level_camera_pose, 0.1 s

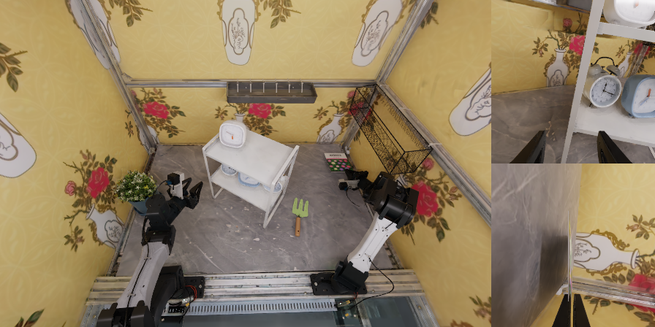R 542 840 645, -37 25 89, -9 -97 23, 1. L -189 651 441, 43 7 90, 90 -14 -42, 50. Camera 894, 1 77 64, 100 -1 0
R636710411463525589491403523001 L453663360543507590590486458050

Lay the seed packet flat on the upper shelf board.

R633712410458526587491403524000
